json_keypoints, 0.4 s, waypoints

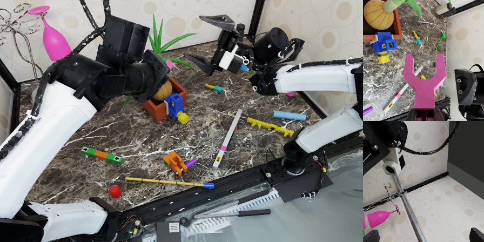R 249 -49 389, 25 88 40, 12 -44 89, 94. L 206 54 332, 52 -61 -60, 4 -68 73, 18. Camera -237 166 730, 59 -21 -78, -34 -94 0
{"right": {"points": [219.7, -154.4, 341.2, 242.8, -23.6, 338.6, 256.1, -73.5, 440.1]}, "left": {"points": [144.4, 126.7, 404.2, 207.2, 40.7, 345.8, 205.7, 66.6, 318.2]}}

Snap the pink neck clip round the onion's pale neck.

{"right": {"points": [214.9, -193.6, 371.8, 231.0, -61.6, 368.4, 245.6, -110.7, 471.2]}, "left": {"points": [142.4, 114.7, 367.2, 221.8, 66.6, 290.5, 219.4, 83.5, 280.1]}}
